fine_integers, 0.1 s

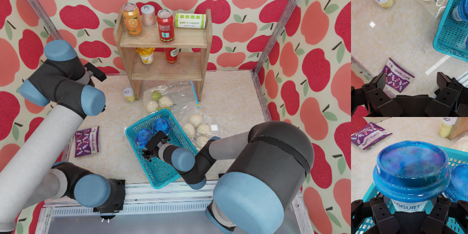R 202 95 122, 48 52 -71, 73 -68 0, 68. L 334 305 300, -2 2 -100, -67 -74 -1, 85. Camera -104 -21 967, 47 -1 -88, -6 -100 -1
20231,9469,12232,-24264,-10538,-10049,6838,33415,30483,29980,-29158,11282,378,8497

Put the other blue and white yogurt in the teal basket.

20533,9271,9778,-24281,-10573,-10011,6814,33416,30483,29981,-29158,11282,377,8500
